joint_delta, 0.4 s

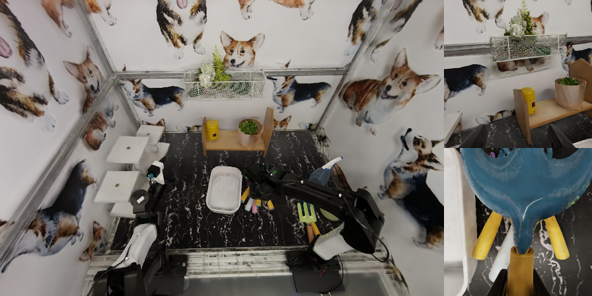R joints 44 88 65 -54 13 52, 248 -107 118, 31 -2 -95, -15 -99 -2, 22. L joints 7 55 14 56 27 0, 313 258 285, 91 -35 23, -34 -93 -10, 56. Camera -114 66 872, 64 -2 -76, -3 -100 0

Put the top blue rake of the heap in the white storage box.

R582625643434527598478 L500500500500500500499
